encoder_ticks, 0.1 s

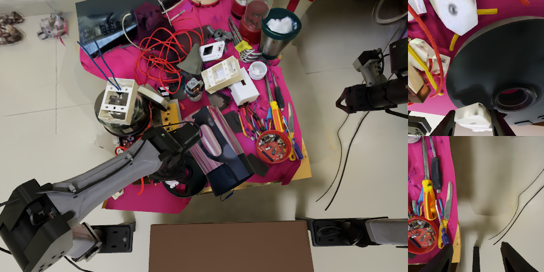R joints 4 95 92 -69 1 -1, 367 -365 189, 29 2 -96, 8 -100 0, 59. L joints -48 106 74 -67 7 -52, 185 163 50, -19 5 -98, 8 -99 -7, 43. Camera 113 63 730, 29 -2 -96, -3 -100 1
2090,3133,3092,1268,2054,2032,59,1504,3254,2886,1291,2127,1453,43

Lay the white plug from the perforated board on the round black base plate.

2090,3133,3092,1268,2054,2032,60,1492,3272,2888,1273,2150,1441,37
